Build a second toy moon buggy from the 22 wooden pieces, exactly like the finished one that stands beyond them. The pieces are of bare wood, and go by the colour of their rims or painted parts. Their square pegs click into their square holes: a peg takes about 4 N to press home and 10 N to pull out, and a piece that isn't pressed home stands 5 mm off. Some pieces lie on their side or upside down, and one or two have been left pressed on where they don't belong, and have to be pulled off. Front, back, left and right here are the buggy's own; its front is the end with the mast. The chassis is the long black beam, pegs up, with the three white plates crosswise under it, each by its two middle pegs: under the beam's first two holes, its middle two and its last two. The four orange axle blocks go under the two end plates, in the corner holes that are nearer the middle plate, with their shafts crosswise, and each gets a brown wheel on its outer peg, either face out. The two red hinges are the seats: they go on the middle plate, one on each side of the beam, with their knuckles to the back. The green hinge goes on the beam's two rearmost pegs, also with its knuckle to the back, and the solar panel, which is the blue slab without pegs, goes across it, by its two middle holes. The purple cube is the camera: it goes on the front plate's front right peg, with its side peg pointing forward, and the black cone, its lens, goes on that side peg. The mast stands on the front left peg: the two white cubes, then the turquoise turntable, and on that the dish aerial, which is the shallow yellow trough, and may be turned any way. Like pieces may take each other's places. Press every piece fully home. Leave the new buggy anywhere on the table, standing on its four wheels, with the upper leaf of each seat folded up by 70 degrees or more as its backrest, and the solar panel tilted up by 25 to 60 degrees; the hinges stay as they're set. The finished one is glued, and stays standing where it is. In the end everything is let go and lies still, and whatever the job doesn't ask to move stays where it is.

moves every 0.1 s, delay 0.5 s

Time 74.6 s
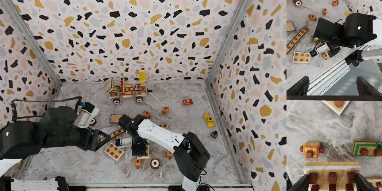C550 R485703329498600498497502600077 L456634317562571535577455455077

R495503503503502505490
R494497505503501505490
R494493505503501505490
R496493504503501504490
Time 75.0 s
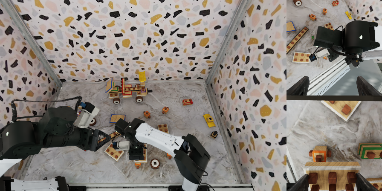C550 R484705326498600499500501600077 L456634317562571535577455455077

R497493503502501503490
R498493503502501503490
R498493502502501503490
R498493502502501503490
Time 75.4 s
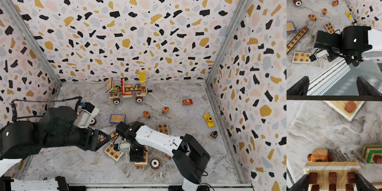C550 R483708326497600499501501600077 L456634317562571535577455455077

R499495501
R500498501
hold
hold
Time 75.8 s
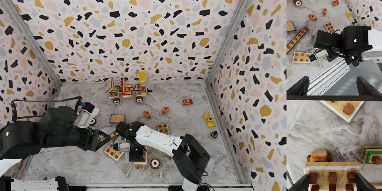C550 R483707326496600500501500600077 L456634317562571535577455455077

hold
R500493500
R500485500
R501491501500500498490
